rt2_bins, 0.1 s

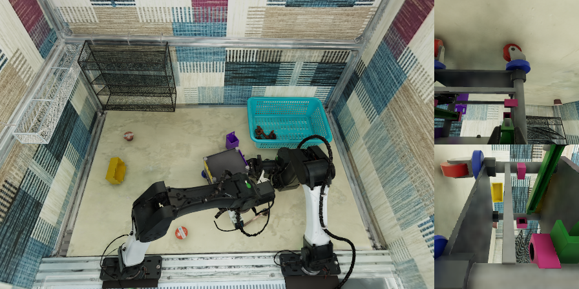R 343 -76 78, -4 100 0, 1 0 100, 6. L 224 -9 136, 57 25 -78, -38 93 2, 11. Camera -168 33 982, 57 -3 -82, -2 -100 1

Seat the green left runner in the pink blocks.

0 128 128 128 128 128 128 255 129 129 128 128 128 128 255
